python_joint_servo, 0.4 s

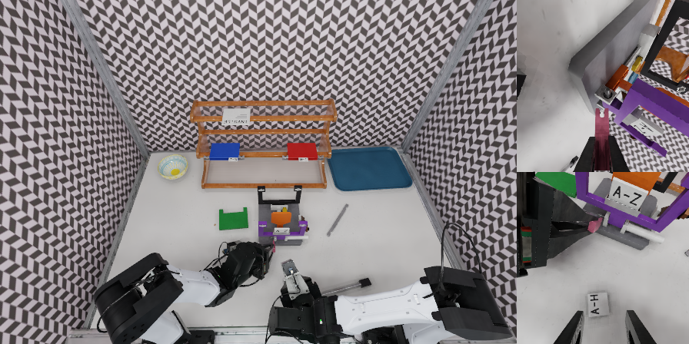R joints 87 90 46 -29 49 56, 143 -21 73, 76 15 -64, 32 -93 16, 40. L joints -50 86 19 40 -7 -114, 252 41 58, 65 -59 -48, 58 -3 82, 13. Camera -104 64 875, 64 1 -77, -1 -100 -2
right.servo_j([1.523, 1.578, 0.795, -0.500, 0.854, 0.976])
right.gripper.move(0.040)
left.servo_j([-0.865, 1.507, 0.325, 0.691, -0.120, -1.990])
left.gripper.move(0.013)

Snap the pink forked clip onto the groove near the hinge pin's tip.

right.servo_j([1.524, 1.574, 0.785, -0.494, 0.849, 0.979])
left.servo_j([-0.866, 1.500, 0.334, 0.687, -0.134, -2.001])
left.gripper.move(0.000)
